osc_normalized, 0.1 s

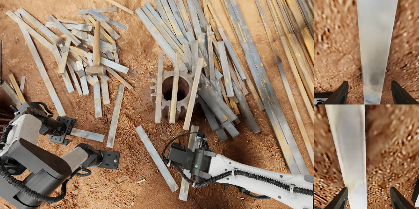R 34 -119 21, -2 -7 -100, -12 -99 7, 64. L 96 430 20, -2 -3 -100, 99 -11 -1, 65. Camera 49 -5 727, 29 9 -95, 12 -99 -6

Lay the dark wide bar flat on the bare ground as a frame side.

[-0.002, -0.005, -0.005, -0.009, -0.002, 0.000, -0.36, 0.001, -0.001, -0.008, 0.000, 0.000, 0.000, -0.36]
